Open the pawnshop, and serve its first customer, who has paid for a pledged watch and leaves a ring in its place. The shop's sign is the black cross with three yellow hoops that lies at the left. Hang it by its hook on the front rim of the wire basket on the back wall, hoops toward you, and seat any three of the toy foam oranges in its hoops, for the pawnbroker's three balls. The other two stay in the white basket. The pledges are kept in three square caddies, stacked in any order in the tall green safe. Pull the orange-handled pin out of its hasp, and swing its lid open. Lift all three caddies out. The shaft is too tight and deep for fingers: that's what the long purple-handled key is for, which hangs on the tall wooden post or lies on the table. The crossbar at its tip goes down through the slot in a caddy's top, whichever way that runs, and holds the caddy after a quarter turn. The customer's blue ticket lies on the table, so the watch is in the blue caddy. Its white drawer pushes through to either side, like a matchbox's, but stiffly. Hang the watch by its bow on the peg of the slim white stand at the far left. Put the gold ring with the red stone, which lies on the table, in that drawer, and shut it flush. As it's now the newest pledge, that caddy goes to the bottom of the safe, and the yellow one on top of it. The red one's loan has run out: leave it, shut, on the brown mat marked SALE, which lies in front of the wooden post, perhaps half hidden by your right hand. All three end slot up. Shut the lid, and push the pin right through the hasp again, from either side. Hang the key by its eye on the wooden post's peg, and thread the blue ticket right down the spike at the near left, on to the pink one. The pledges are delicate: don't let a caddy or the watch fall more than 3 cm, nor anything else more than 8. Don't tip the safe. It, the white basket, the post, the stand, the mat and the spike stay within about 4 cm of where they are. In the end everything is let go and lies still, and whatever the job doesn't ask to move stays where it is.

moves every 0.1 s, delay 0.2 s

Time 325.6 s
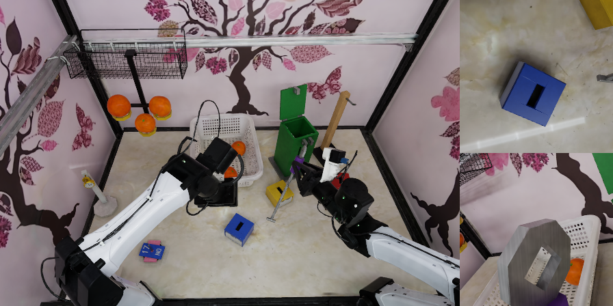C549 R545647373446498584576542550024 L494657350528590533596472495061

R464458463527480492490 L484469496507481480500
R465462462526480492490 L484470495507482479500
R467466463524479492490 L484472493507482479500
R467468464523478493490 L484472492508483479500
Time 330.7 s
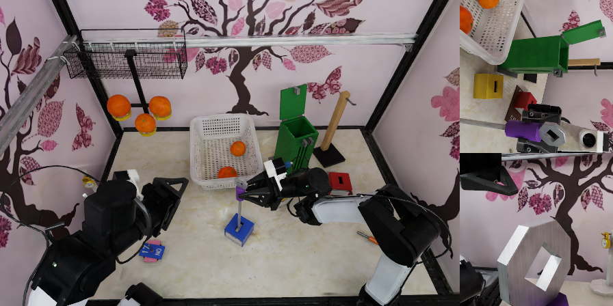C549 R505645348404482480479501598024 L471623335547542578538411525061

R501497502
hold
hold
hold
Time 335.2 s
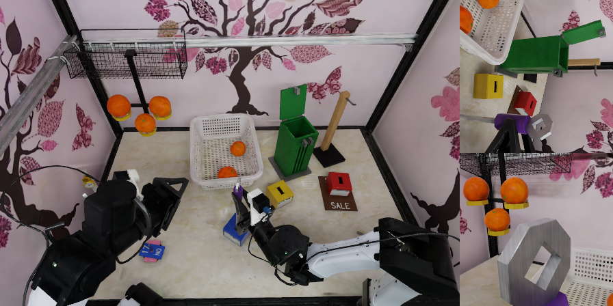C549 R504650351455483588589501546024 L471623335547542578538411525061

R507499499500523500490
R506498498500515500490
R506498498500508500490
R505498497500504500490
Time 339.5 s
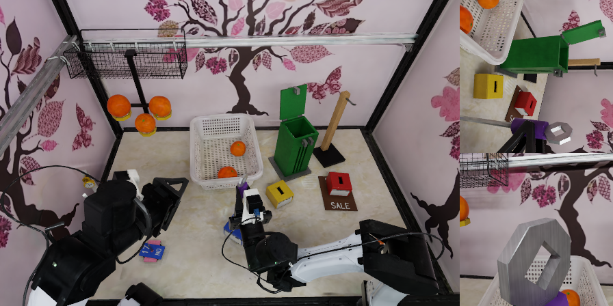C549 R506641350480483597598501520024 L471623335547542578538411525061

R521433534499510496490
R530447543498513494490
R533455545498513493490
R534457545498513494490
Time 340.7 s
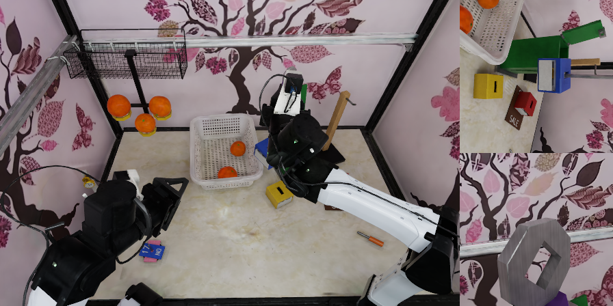C549 R535588389519481596598505481024 L471623335547542578538411525061

R515494526497505497490
R519493526498505499490
R522492527499505500490
R528491533500507500490
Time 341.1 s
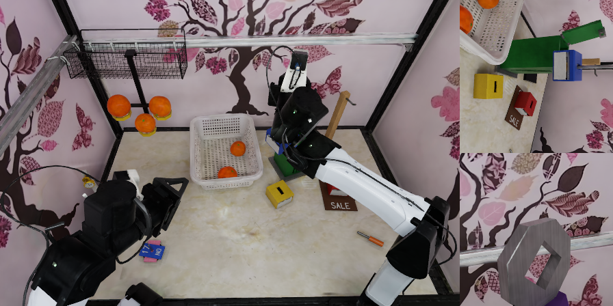C549 R540587399525483595597500474024 L471623335547542578538411525061

R523494526500506500490
R522496526499506500490
R522496528499506500490
R524493530500506500490
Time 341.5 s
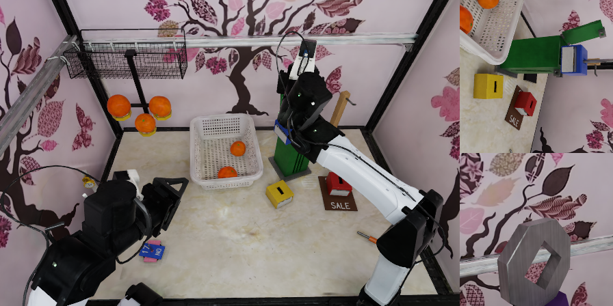C549 R548587409532483593595500468024 L471623335547542578538411525061

R524494525500506500490
R523498519500506500490
R519498514501505501490
R518497512502504502490
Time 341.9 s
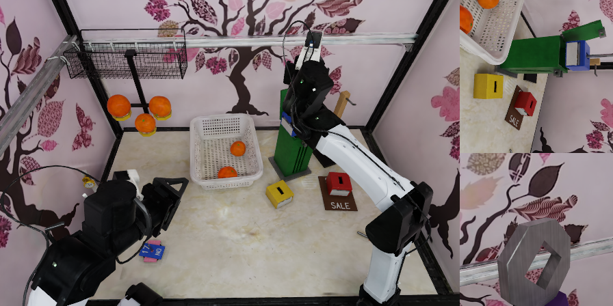C549 R555587418537483592593500463024 L471623335547542578538411525061

R517495510503504502490
R514496504503504502490
R511496499504503502490
R509497496504502503490
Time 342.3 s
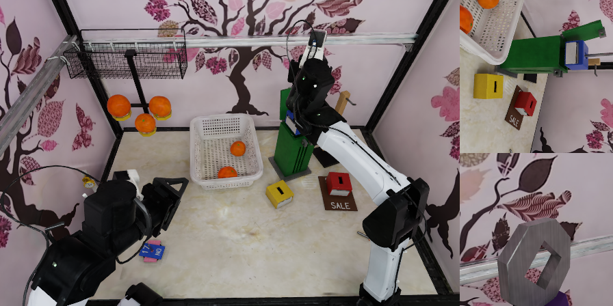C549 R558589422539484591592499461024 L471623335547542578538411525061

R510501495504502502490
R512499493503503502490
R514493490505503503490
R515485487506503504490
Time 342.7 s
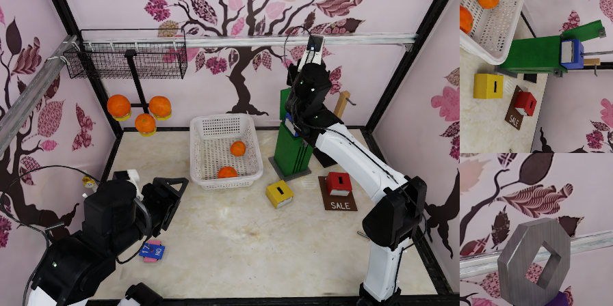C549 R558595424538485591592498461024 L471623335547542578538411525061

R514482486505503504490
R513479487505503503490
R513479487505503503490
R513480487505503503490
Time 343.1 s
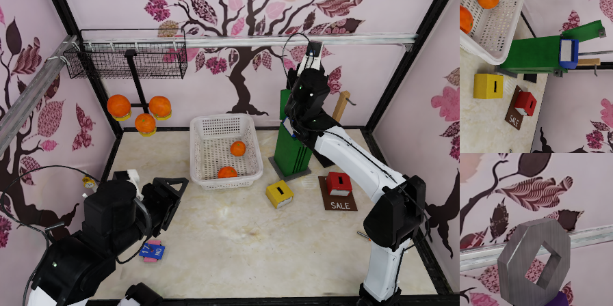C549 R558596424539484591592499461024 L471623335547542578538411525061

R513480487505503503490
R512481488504503503490
R510486492503503502490
R507493496
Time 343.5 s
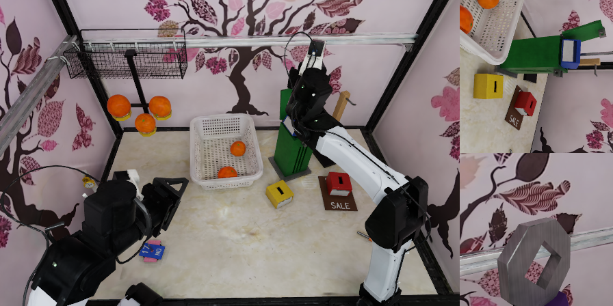C549 R559593422539482590592502461024 L471623335547542578538411525061

R503500500
R500502502
R498502502
R498502502
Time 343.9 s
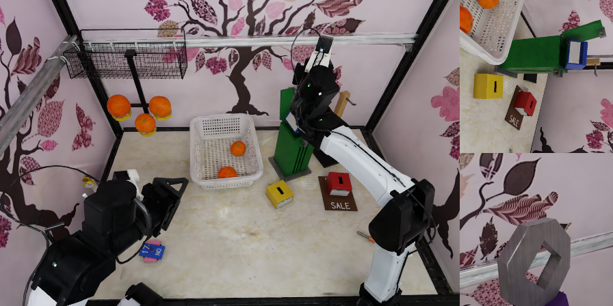C549 R562590420542481589591504458024 L471623335547542578538411525061

R498502502
R498502502
R498502502
R498502502
R498502502
R498501502
R499502503
R501503505
R501505505
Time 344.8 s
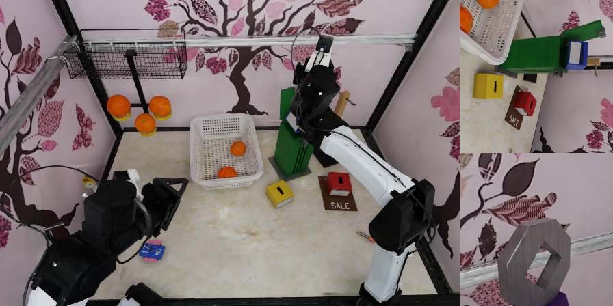C549 R562589420542481589591505458024 L471623335547542578538411525061

R500505505
R499505505
R498505504
R498505504
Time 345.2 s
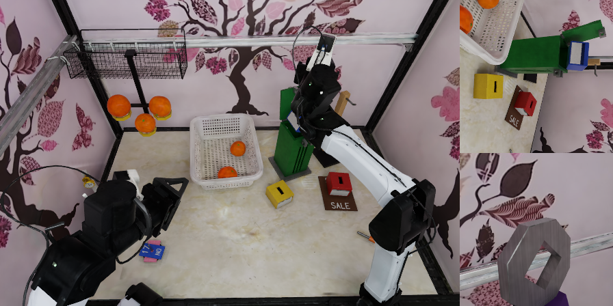C549 R563589420542481589590504458024 L471623335547542578538411525061

R498505504
R498504504
R498504504
R498503503
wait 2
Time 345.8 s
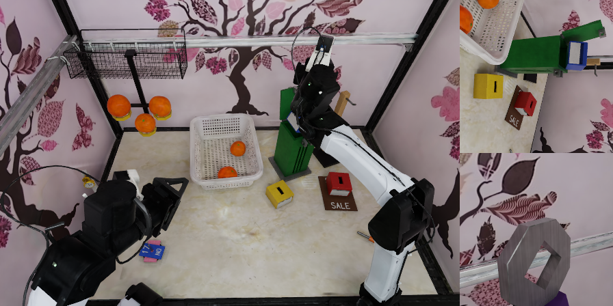C549 R562591421541482589591503458024 L471623335547542578538411525061

R501498499
R501498499
R501499499
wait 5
R499503501
R498507504499500500490
R496512507498500499490
R495516510497500498490
R494520512496500498490
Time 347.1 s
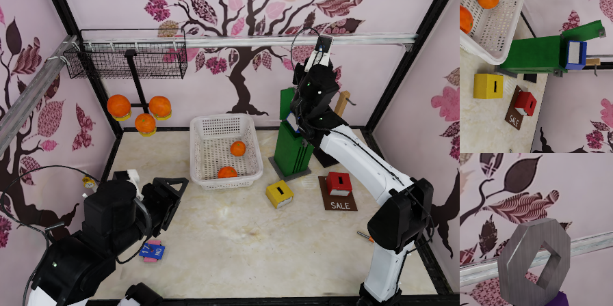C549 R562591422541482589591503459024 L471623335547542578538411525061

R493521513496500498490
R495527509
R497531504500500500490
R498541501
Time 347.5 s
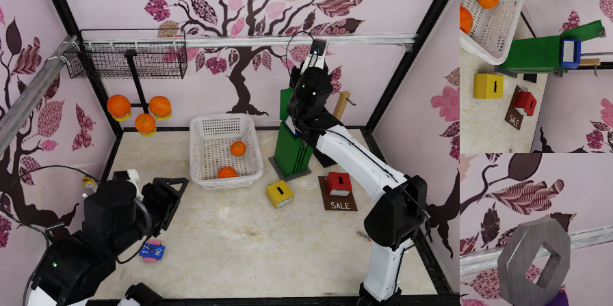C549 R560596425541484590591500459024 L471623335547542578538411525061

R498547499
R496537497
R493549500498500500490
R490563504495499500490
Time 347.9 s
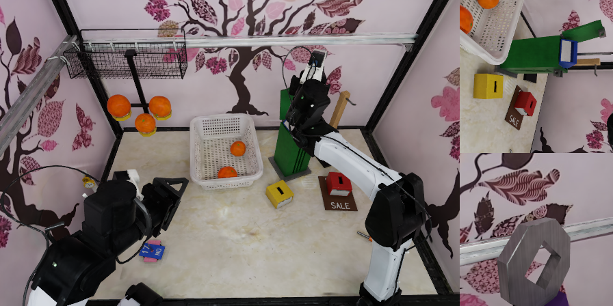C549 R563602423543479588590504457024 L471623335547542578538411525061

R488563506494498499490
R485577509491498499490
R485576513489498499490
R485576514487499499490
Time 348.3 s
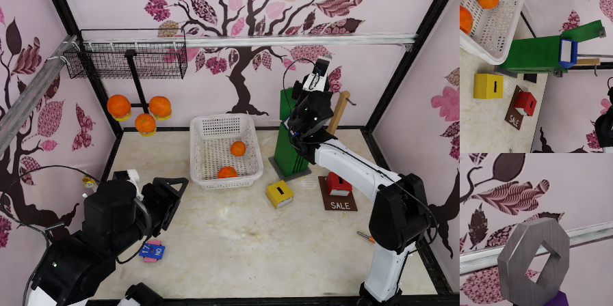C549 R564603421543472586590508457024 L471623335547542578538411525061

R484575517485499499490
R484576518483499499490
R484575518483499499490
R483576518482499499490
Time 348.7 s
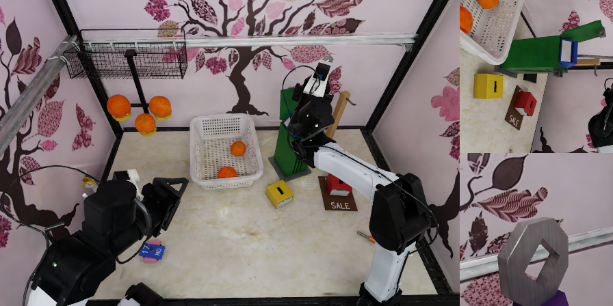C549 R564603420543469585590509457024 L471623335547542578538411525061

R483576519482499499490
R483576519482499499490
R483576519482499499490
R483576519482499499490
R483576519482499499490
R484576519482499499490
R483576519482499499490
R500500500500500500490
hold
R499502501
R497503500
R496503502498500500490
R495502504497500500490
R494501506496500500490
R493503507495500499490
R492506508494499499490
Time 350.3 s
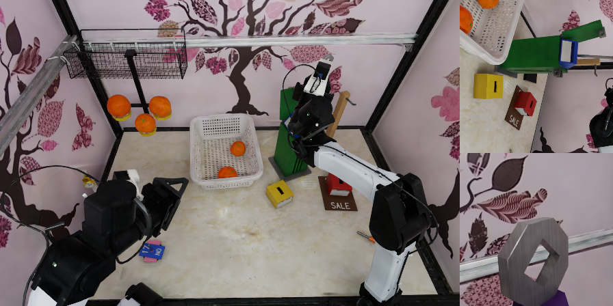C549 R564601420544470585590509457024 L471623335547542578538411525061

R492508508493499499490
R491509509493499498490
R491510510492500498490
R491510510492500498490
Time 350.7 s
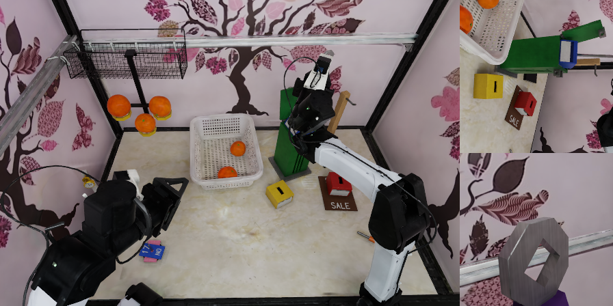C549 R564599421544472585590508457024 L471623335547542578538411525061

R491509510492500498490
R491508509493500498490
R491508509493500498490
R493508506494500499490
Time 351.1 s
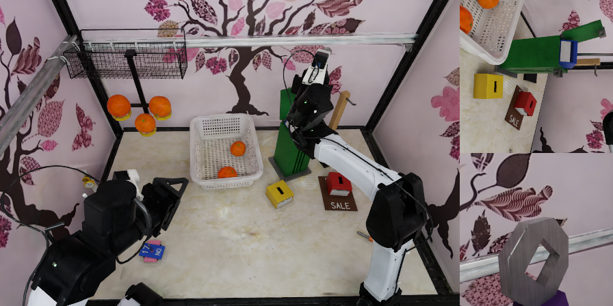C549 R563599423544475587590505456024 L471623335547542578538411525061

R494509504495500499490
R495509503497500500490
R495509502497500499490
R495509502497500499490
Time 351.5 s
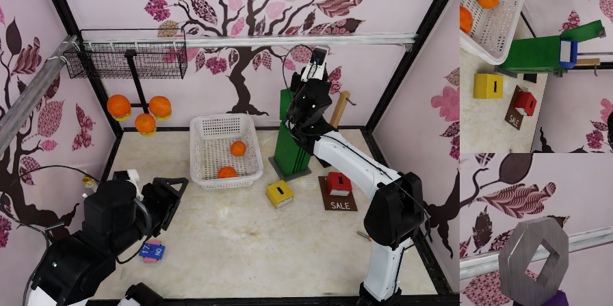C549 R562599424543477587590504456024 L471623335547542578538411525061

R495509502497500499490
R495509502497500499490
R495509503497500499490
R495509503497500499490
R496508502497500499490
R497507502
R499505501
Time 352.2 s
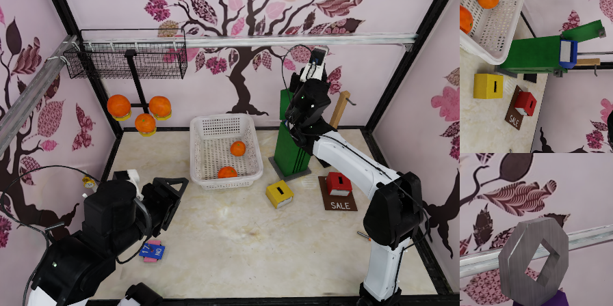C549 R562599424544478587590504456024 L471623335547542578538411525061

R498505501
R498505501
R499505501
R499505501
R498505501
R499505501
R499505501
R499505501
R499505501
R500504502
R501504503
R502503504
R504501504498500498490
R502500503
R501499502
R501497501
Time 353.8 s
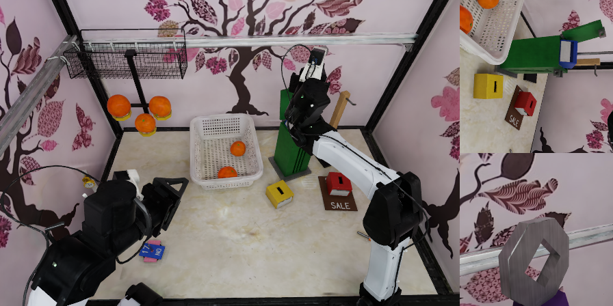C549 R561599425543478588590503457024 L471623335547542578538411525061

R499496500
R498494500
R498492499
R497490498
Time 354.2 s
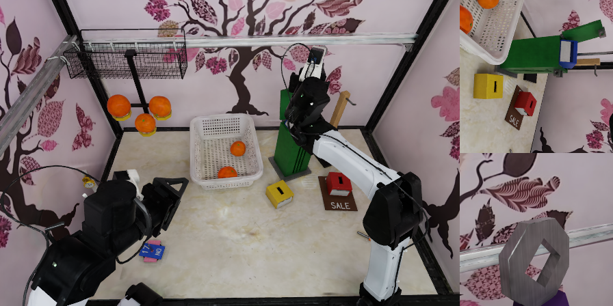C549 R561599425543480588590501456024 L471623335547542578538411525061

R497489497
R496487496
R496484495
R497484495503500501490
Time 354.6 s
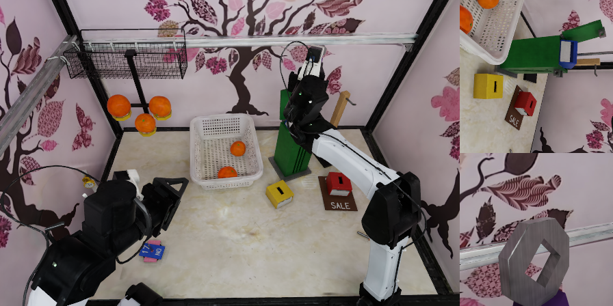C549 R561599425543481588590500456024 L471623335547542578538411525061

R497485495504500501490
R499485494505499502490
R499484494505499502490
R498484494505499502490
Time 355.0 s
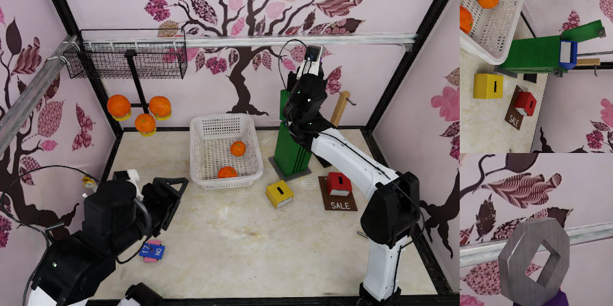C549 R560599425544482588589498455024 L471623335547542578538411525061

R498484494505499502490
R499485495505499502490
R500486495505499502490
R501488496504500502490
R502489497504500502490
